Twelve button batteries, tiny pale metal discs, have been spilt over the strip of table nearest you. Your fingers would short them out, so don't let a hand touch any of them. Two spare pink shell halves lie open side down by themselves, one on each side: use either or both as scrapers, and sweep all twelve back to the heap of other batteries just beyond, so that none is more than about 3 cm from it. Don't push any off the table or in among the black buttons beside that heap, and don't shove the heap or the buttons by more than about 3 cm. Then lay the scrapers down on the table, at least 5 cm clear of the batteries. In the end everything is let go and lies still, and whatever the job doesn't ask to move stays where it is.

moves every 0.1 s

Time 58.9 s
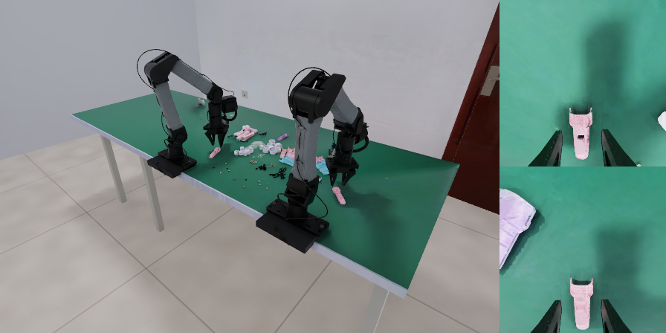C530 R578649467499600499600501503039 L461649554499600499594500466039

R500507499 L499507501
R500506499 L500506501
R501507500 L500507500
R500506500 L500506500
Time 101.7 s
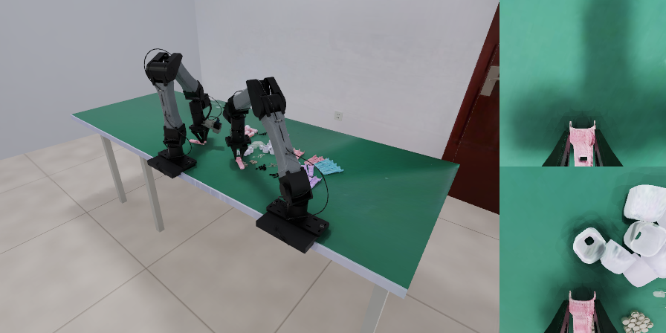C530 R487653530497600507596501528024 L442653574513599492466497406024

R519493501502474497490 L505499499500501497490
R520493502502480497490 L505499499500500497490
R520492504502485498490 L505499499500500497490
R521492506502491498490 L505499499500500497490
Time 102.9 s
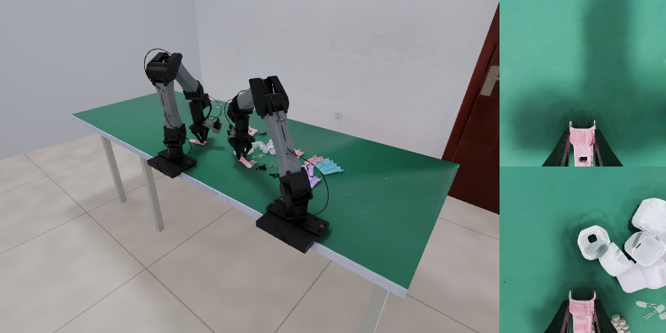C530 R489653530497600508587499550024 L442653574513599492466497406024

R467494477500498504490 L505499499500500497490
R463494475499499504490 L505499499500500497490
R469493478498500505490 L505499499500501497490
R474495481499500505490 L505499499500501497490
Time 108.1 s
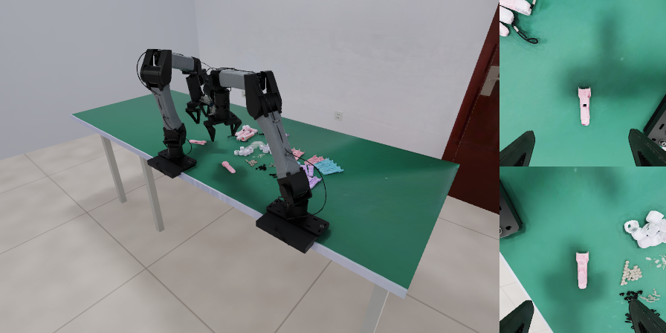C530 R472624521496599510586499551091 L443625575515599493466499406091

R499494501 L502487502504500498500
R500496501 L503487502504500498500
R500497500 L502487502504500498500
R500497500 L502487502504501498500
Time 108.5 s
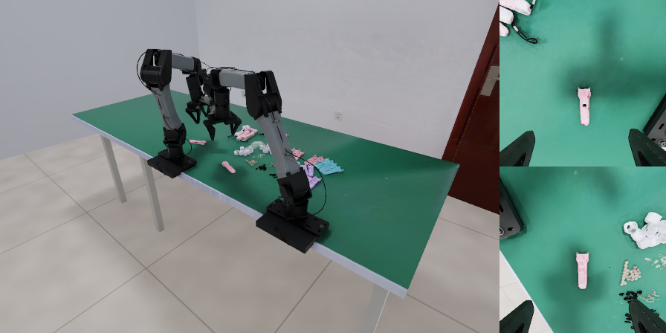C530 R472623521496599510586499551091 L443625575515599493466498406091

R500497500 L503487502504501498500
R500497500 L503487502504501498500
R500497500 L502487502504500498500
R500497500 L502487502504500498500
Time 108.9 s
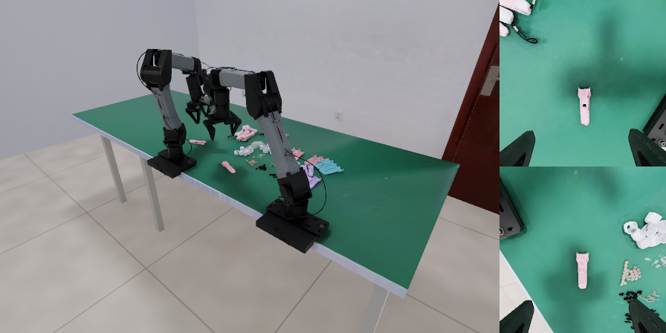C530 R472623521496599510586499551091 L443625575515599493466498406091

R500497500 L502487502504500498500
R500497500 L502487502504501498500
R500497500 L502487502504501498500
R500498500 L503487502504501498500
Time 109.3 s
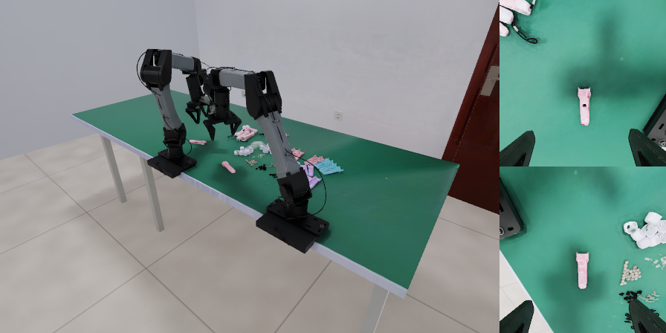C530 R472623521496599510586499551091 L443625575515599493466498406091

R500498500 L503487502504500498500
R500498500 L502487502504500498500
R500498500 L502486503504500498500
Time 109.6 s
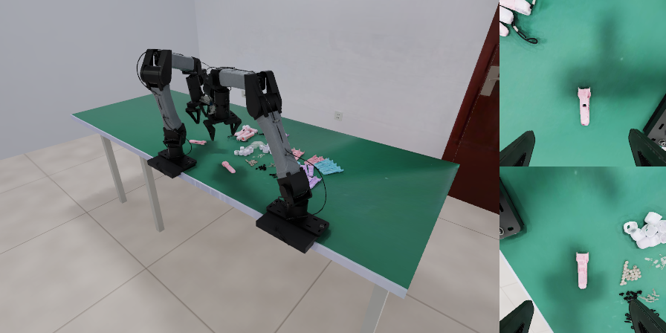C530 R472623521496599510586499551091 L443625575515599493466498406091

R500498500 L503486502504501498500
R500498500 L503487502504501498500
R500498500 L502487503504501498500
R500498500 L502487503504500498500
R500498500 L503487502504500498500
R500498500 L503487502504500498500
R500498500 L502487502504501498500
R500498500 L502487503504501498500
R500498500 L502487502504501498500
L503487502504501498500
R500498500 L503487502504501498500
done
